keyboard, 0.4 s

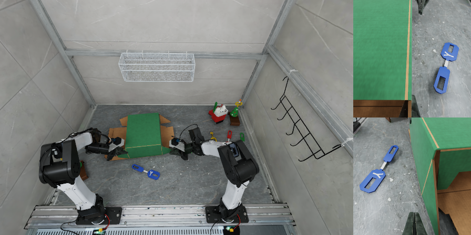R -12 809 419, -87 49 0, 1 0 100, 0. L -269 792 412, 85 52 11, 13 0 -99, 2. Camera 876, 2 76 65, 100 -2 0

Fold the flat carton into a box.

R> a6 f9 w7 l1 L> x2
